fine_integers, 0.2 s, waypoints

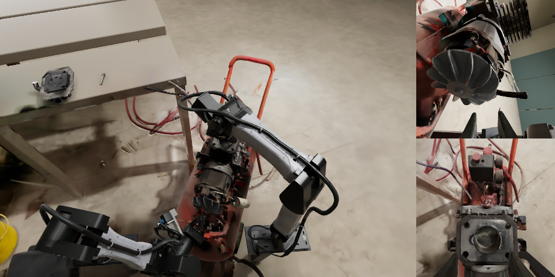R 324 -133 697, 50 -17 -85, -35 -93 -3, 52. L 69 -31 546, 82 -52 -26, -1 -46 89, 20. Camera -150 -43 1363, 56 -4 -83, -6 -100 0
32406,-13287,69701,29017,-5426,8333,5165,6878,-3099,54640,18602,5791,9683,2001

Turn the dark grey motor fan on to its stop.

32410,-13278,69726,29032,-5402,8335,5079,7622,-1974,52470,18854,5781,10350,1338
